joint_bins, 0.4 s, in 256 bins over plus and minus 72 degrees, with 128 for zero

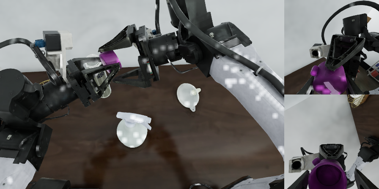R joints 26 89 80 -34 -67 77, 263 72 320, -15 95 -26, -42 -30 -85, 73. L joints -5 47 32 16 51 -31, 264 79 318, 58 -82 1, -71 -49 50, 48. Camera 3 1 720, 43 2 -90, 1 -100 -1

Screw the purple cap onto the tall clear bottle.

117 129 135 102 122 105 206 128 128 128 128 128 128 112
